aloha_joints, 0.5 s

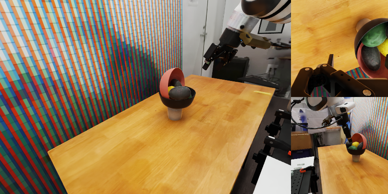R joints -22 -17 37 -155 43 162 -8, 478 91 238, 39 15 -91, 19 95 24, 86. Camera 188 685 424, 71 -55 -44, -64 -76 -8
[-0.383, -0.303, 0.645, -2.708, 0.752, 2.827, -0.139, 0.98]

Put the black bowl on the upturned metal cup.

[-0.355, -0.317, 0.610, -2.705, 0.788, 2.788, -0.171, 1.00]
